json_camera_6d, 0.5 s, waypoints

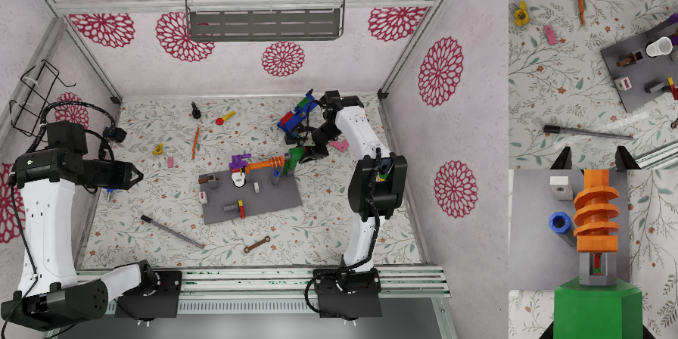R 152 -49 878, -50 46 73, -19 -88 43, 44. L -324 17 707, 30 7 95, 95 9 -31, 34. Camera 905, -2 -44 -90
{"right": {"position": [0.152, -0.049, 0.878], "rotation": [-0.844, -0.076, -0.531, -0.190, -0.883, 0.429], "gripper": 0.044}, "left": {"position": [-0.324, 0.017, 0.707], "rotation": [0.108, -0.993, 0.041, 0.946, 0.091, -0.310], "gripper": 0.034}}

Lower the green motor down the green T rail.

{"right": {"position": [0.152, -0.048, 0.881], "rotation": [-0.848, -0.065, -0.526, -0.192, -0.888, 0.418], "gripper": 0.000}, "left": {"position": [-0.324, 0.017, 0.707], "rotation": [0.108, -0.993, 0.042, 0.946, 0.090, -0.312], "gripper": 0.034}}
